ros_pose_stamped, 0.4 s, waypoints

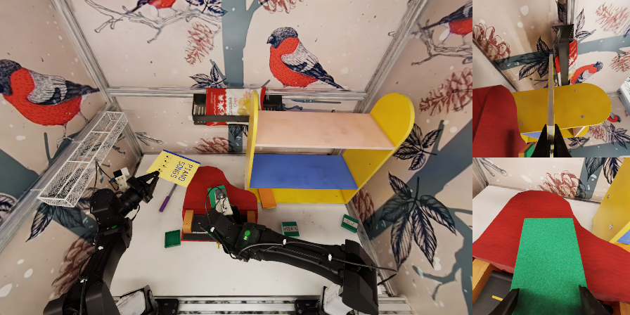R 285 63 219, 82 22 -53, 27 -96 1, 55. L 373 301 302, 87 -49 2, -9 -12 99, 4. Camera -50 21 875, 67 -1 -75, 0 -100 2
right_pose: {position: {x: 0.2846, y: 0.0627, z: 0.2191}, orientation: {x: -0.867, y: -0.121, z: -0.480, w: 0.060}}
right_gripper: {position: 0.0546}
left_pose: {position: {x: 0.3734, y: 0.3005, z: 0.3019}, orientation: {x: 0.630, y: 0.307, z: 0.403, w: 0.588}}
left_gripper: {position: 0.0043}

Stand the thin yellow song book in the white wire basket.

right_pose: {position: {x: 0.3254, y: 0.1441, z: 0.2145}, orientation: {x: -0.863, y: 0.005, z: -0.505, w: -0.003}}
right_gripper: {position: 0.0136}
left_pose: {position: {x: 0.3778, y: 0.3752, z: 0.3785}, orientation: {x: 0.706, y: 0.319, z: 0.467, w: 0.427}}
left_gripper: {position: 0.0000}
